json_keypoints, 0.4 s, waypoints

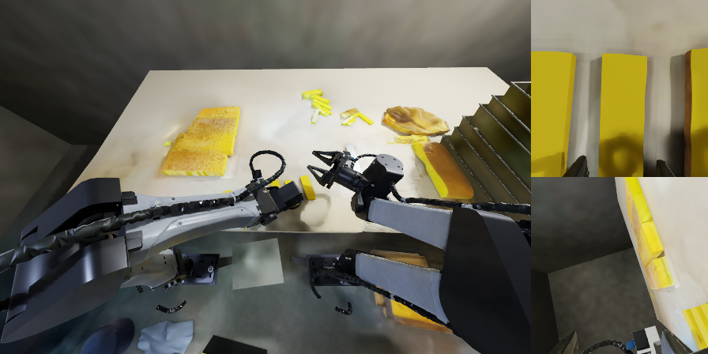R 317 -167 157, 61 78 -12, -28 7 -96, 60. L 213 4 38, 41 8 -91, 21 -98 1, 48. Camera 45 -15 571, 46 1 -89, 0 -100 -1
{"right": {"points": [242.9, -260.6, 172.3, 327.6, -169.7, 195.8, 305.6, -164.5, 119.1]}, "left": {"points": [163.6, -5.0, 146.8, 220.6, -28.7, 38.4, 206.1, 37.4, 37.5]}}

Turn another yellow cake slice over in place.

{"right": {"points": [243.0, -260.8, 172.2, 327.7, -169.8, 195.7, 305.6, -164.6, 119.1]}, "left": {"points": [173.5, -4.9, 124.2, 228.9, -27.9, 14.7, 214.4, 39.4, 14.9]}}
